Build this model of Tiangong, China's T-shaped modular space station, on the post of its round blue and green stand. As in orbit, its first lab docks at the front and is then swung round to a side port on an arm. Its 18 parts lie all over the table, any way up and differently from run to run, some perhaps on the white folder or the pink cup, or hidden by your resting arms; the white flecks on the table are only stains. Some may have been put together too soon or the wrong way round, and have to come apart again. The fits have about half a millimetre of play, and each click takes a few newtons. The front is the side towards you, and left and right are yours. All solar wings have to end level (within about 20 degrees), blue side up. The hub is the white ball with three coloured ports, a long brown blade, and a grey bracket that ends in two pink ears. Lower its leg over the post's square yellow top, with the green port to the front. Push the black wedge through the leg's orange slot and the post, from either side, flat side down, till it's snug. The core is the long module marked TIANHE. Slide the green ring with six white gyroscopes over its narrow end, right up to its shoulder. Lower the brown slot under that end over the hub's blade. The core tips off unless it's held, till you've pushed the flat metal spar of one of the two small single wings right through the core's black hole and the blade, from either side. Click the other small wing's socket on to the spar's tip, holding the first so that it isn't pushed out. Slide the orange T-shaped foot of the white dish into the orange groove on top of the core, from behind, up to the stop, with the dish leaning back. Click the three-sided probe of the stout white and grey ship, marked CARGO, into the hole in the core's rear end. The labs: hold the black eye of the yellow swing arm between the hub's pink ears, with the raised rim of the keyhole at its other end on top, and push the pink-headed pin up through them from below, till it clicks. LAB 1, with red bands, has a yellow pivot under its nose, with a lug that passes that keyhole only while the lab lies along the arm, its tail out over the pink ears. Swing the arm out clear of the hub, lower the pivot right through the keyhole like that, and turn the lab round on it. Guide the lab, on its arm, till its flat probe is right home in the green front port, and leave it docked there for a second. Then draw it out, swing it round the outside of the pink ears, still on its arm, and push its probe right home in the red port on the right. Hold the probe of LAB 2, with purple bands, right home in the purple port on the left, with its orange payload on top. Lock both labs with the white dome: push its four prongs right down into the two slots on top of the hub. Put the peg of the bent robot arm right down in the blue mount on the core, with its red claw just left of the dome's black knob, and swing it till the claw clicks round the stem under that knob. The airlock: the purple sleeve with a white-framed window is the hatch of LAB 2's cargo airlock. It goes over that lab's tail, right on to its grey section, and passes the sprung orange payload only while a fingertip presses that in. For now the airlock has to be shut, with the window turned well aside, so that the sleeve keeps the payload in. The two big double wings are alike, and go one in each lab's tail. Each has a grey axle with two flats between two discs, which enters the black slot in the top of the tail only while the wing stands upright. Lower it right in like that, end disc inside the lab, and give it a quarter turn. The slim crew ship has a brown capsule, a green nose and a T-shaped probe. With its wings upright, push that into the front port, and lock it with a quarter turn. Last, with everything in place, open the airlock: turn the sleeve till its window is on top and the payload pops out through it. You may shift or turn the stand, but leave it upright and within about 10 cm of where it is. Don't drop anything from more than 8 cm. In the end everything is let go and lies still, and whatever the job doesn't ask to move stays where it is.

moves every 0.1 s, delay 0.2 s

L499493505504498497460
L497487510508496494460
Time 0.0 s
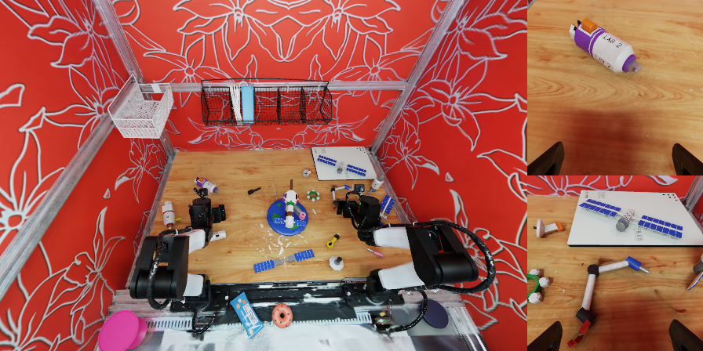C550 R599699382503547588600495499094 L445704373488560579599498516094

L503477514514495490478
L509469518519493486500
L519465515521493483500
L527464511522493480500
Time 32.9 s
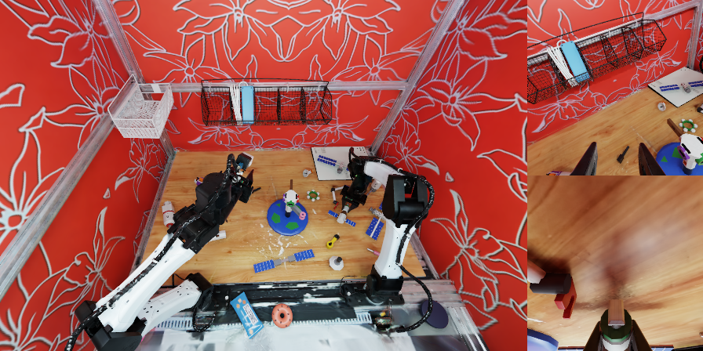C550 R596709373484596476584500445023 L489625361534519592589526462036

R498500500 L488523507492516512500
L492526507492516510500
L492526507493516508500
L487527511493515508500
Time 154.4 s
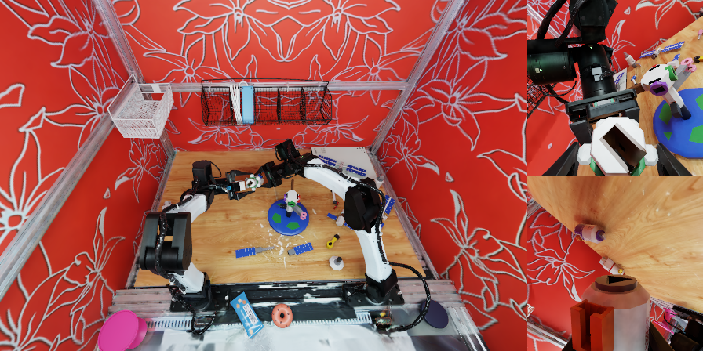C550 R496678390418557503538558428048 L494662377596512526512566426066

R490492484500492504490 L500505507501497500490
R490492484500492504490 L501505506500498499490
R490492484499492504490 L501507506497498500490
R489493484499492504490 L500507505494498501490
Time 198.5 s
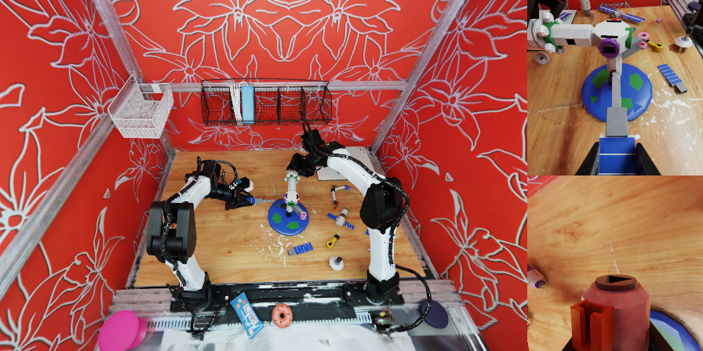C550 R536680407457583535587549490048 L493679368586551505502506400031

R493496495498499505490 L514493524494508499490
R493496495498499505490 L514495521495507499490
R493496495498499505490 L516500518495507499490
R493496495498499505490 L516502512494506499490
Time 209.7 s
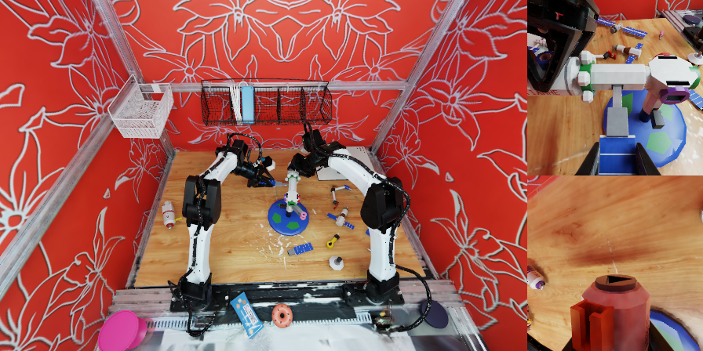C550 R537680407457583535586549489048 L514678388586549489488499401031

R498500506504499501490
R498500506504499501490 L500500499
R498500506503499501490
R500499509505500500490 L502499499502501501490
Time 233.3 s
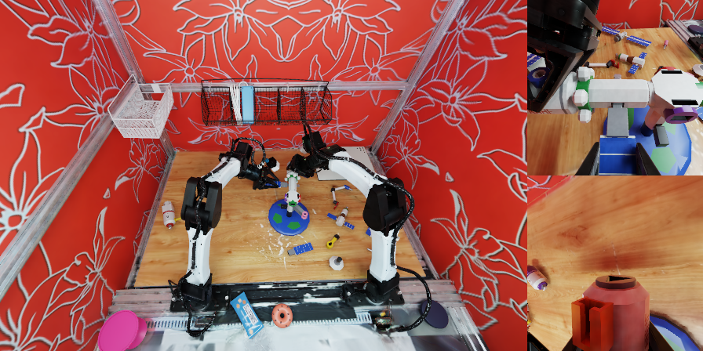C550 R536680407455581539586551493048 L519678387589545492492499400031

R496503481492501502490 L510499499
R496504481491501502490 L509499499
R495504481491501502490 L509499499502500502490
R495503481492501502490 L509499499503500502490
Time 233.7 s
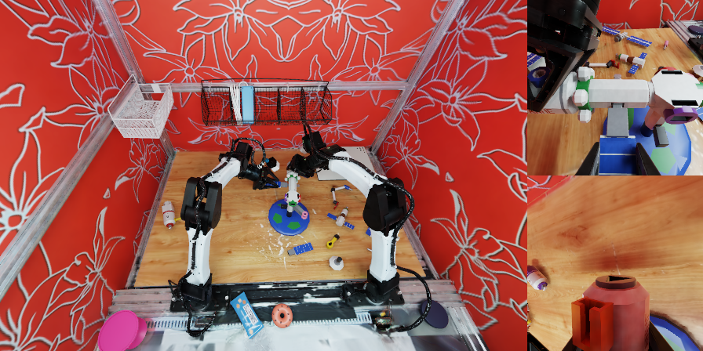C550 R536680407455581539586551493048 L519678387589545493492499400031

R495503481492501502490 L509499499503500502490
R496503481492501502490 L509499499502500502490
R495503481492501502490 L509499499502500502490
R495503481492501502490 L509499499503500502490
R495499481493502502490 L506499500502499502490
R494496482494503503490 L502499500502499502490
R494496482494503503490 L502499500502499502490
R494495482495503500490 L503499500502499502490
R494495482496503498490 L503499500502499502490
R494495481496503498490 L504499499502499502490
R494495480496503498490 L506499498502500502490
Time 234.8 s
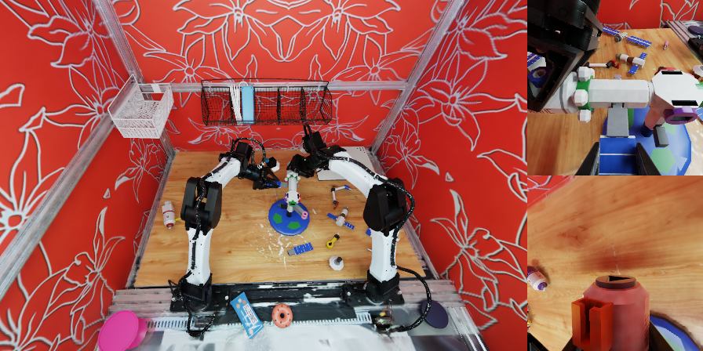C550 R536680407456581540586551493048 L519678387589545493492499400031

R495496480494503502490 L506499498502500503490
R495496481492502506490 L505499499503500503490
R495497482491502509490 L505499499502499503490
R495498483489502511490 L504499499502499503490
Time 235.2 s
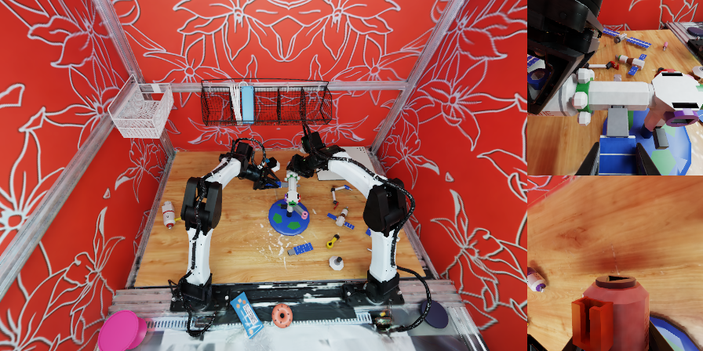C550 R536680407457581541587549493048 L520678387589544492492499400031

R495497484490501510490 L504499499502499503490
R494497485490501509490 L504499498502499503490
R493496484492501506490 L503499498502499503490
R493495484493501503490 L503499498502499503490
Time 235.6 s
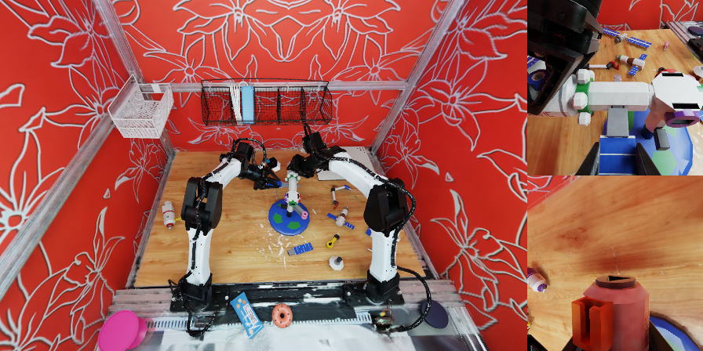C550 R536680407456580540586551492048 L520678387589544493492499400031

R493495483493502503490 L504499498502499503490
R493496482493502503490 L504499498501499503490
R493496482493502503490 L504499499502499503490
R493496482493502504490 L504499498502499503490
R493495482493502504490 L504499498502500503490
R493496482493502503490 L504499499502500503490
R493496482493502503490 L504499499502500503490
R493495482493502504490 L504499498502500503490
R493496482493502503490 L504499499502500503490
R493496482493502503490 L504499499502500503490
R493496482493502503490 L505499499503500503490
R493496482493502503490 L506499499503501503490
R493495482493502504490 L506499499503501503490
R493496482493502504490 L506499499503501503490
R493496482493502503490 L506499499503501503490
R493496482493502503490 L506499499503501503490
R493496482493502504490 L506499499503501503490
R493496482493502504490 L506499499503501503490
R493496482493502503490 L506499499503501503490
R493496482493502503490 L506499499503501503490
R493496482493502503490 L506499499503501502490
R493495482493502504490 L507499499502500501490
R493496482493502503490 L507499499
R493496482493502503490 L506499499
R493496482493502504490 L506499499
R493496482493502503490 L507499499
R493496482493502503490 L506499499
R493496482493502504490 L506499499
R493496482493502504490 L506499499
R493496482493502503490 L506499499
R493495482493502503490 L506499499
R493496482493502504490 L506499499
R493496482493502504490 L506499499
R493496482493502503490 L506499499
R493496482493502503490 L507499498502499502490
R493495482493502504490 L508499497502497502490
R493496482493502504490 L506499499502498500490
R493496482493502504490 L504500501502499499490
R493496482493502504490 L505500502502502500490
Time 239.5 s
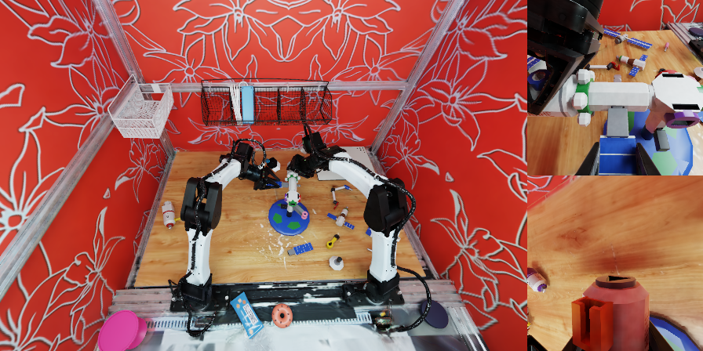C550 R536680407456580541586551492048 L520678387590543494493499400031

R493496482493502504490 L505500502502504501490
R493495482493502504490 L506498501502504503490
R493496482493502504490 L508498500502504504490
R493496482493502504490 L507498498503501504490
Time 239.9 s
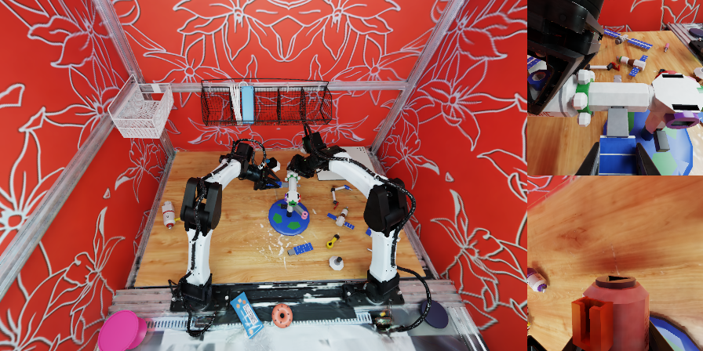C550 R536680407456580541586551492048 L520678387590543493492499400031

R493496482493502504490 L506498498503498505490
R493496482493502504490 L504499498503497503490
R493496482493502504490 L502499499504496501490
R493496482493502504490 L503499500504498502490
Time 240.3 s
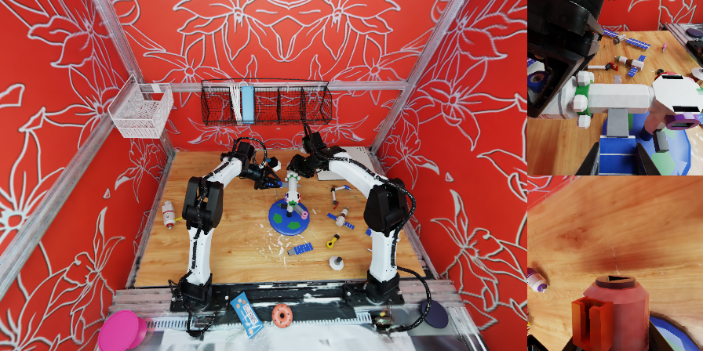C550 R536680407456580541586551492048 L521678387590544491492498400031

R493496482493502504490 L503499501502500503490
R494496482493502504490 L503499501502500503490
R494496482493502504490 L503499501502500503490
R494496482493502504490 L503499501502500503490
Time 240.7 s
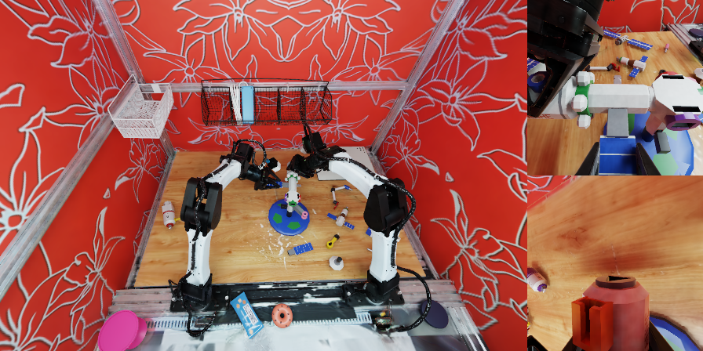C550 R536680407456580541586551493048 L521678387590543493493500400031

R494496482493502503490 L503499501502500503490
R494496482493502504490 L503499501502500503490
R494496482493502504490 L503499501502500503490
R494496482493502504490 L503499501502500503490
R494496482493502504490 L503499501502500503490
R499498492497502501490 L503499501502500503490
R503500502501501499490 L503499501502500503490
R503500502500501499514 L503499501502500503490
R503500501500501499512 L503499501502500503490
R503500501500501500511 L503499501502500503490
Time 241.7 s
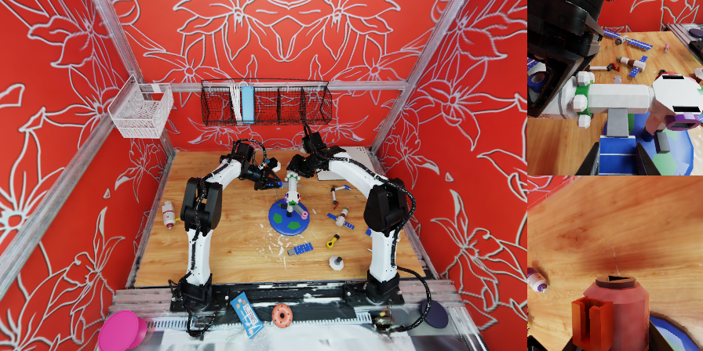C550 R536680407456580541586551493048 L521678387590543493493499400031

R506503499499502498500 L503499501502500503490
R506503499499502498500 L503499501502500503490
R506503499498502498500 L503499501502500503490
R506503499499502498500 L503499501502500503490
R506503499499502498500 L503499501502500503490
R509496495 L503499501502500503490
R511490491498501499500 L503499501502500503490
R517481485 L503499501502500503490
R523472479498499498500 L503499501502500503490
R531467468499494497500 L503499501502500503490
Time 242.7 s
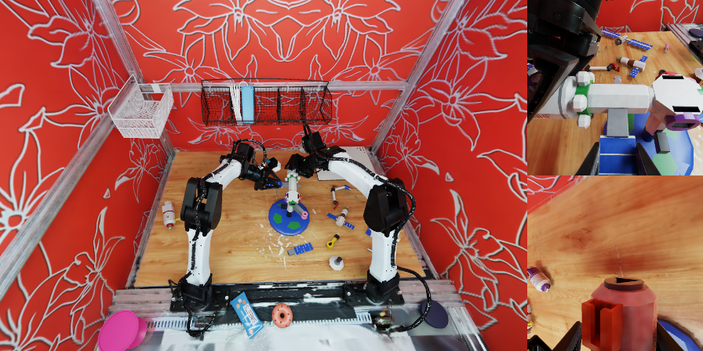C550 R535679408455579541585552494059 L521678387590543493493499400031

R535466458499489495500 L502499502502500503490
R530476461497490495500 L502499502502500502490
R532492456494487492500 L502499502
R536511451491483490500 L502499502
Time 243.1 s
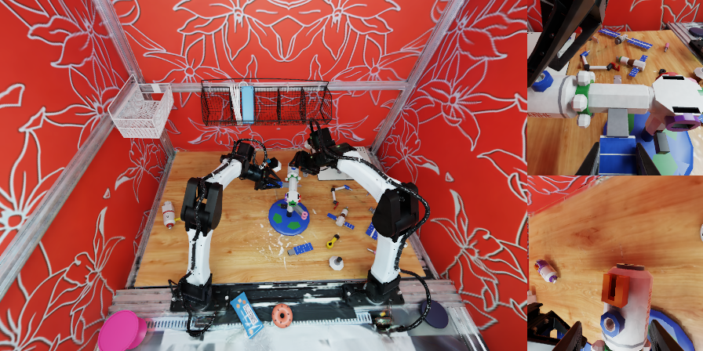C550 R539668404451576544585553503059 L521678386590544493493499400031

R533520454488486489500 L502499501
R534517450490484490500 L502499501
R533511447492480491500 L502499502
R535512440493477491500 L502499502
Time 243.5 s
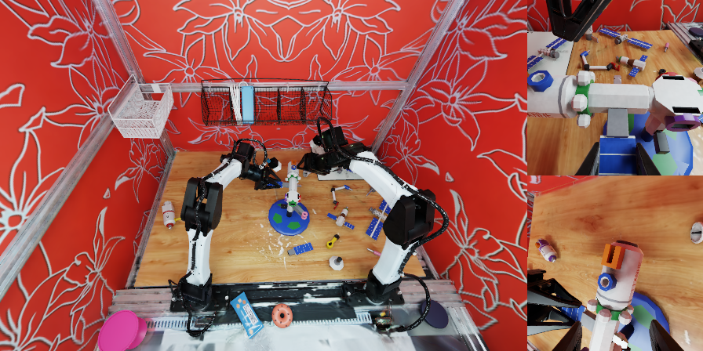C550 R546665397448576539586549518059 L521678386590544493493499400031

R536510439493475491500 L502499501
R532513437493474493495 L502499501
R529516436493472494495 L502499502
R526519434492472495500 L502499501
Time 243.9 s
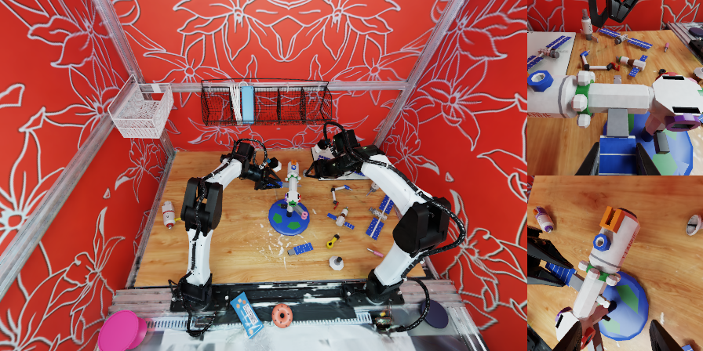C550 R554665388445578531582543538059 L521678386590544493493499400031

R524519435493472496500 L502499501
R521518435494472498500 L502499502
R519518435494472500500 L502499502
R517519436494472501500 L502499502
